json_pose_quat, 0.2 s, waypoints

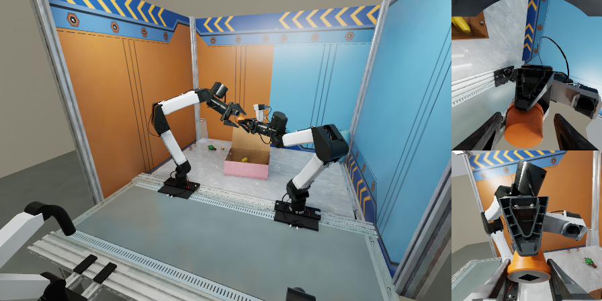R 149 14 357, 4 98 21, 99 -1 -16, 50. L 150 21 365, -1 -89 -46, 13 -46 88, 72. Camera -828 -270 634, 86 33 -39, 36 -93 0
{"right": {"position": [0.149, 0.014, 0.357], "rotation": [0.582, -0.487, -0.397, -0.517], "gripper": 0.050}, "left": {"position": [0.150, 0.021, 0.365], "rotation": [0.519, 0.852, 0.055, -0.037], "gripper": 0.072}}

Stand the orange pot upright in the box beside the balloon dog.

{"right": {"position": [0.148, 0.012, 0.360], "rotation": [0.584, -0.482, -0.397, -0.519], "gripper": 0.007}, "left": {"position": [0.150, 0.046, 0.376], "rotation": [0.514, 0.855, 0.057, -0.038]}}
